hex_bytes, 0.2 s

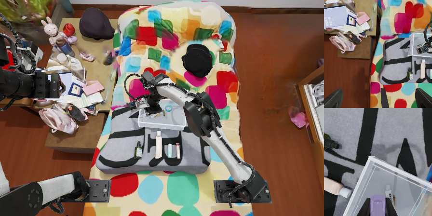R -70 852 402, -33 93 -19, -33 8 94, 19. L -349 471 306, 0 88 48, 100 -1 0, 94. Camera 964, 1 89 45, 100 -1 0

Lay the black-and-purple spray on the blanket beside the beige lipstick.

7FD7FE7F27FB7FC809D85800800800800800800000
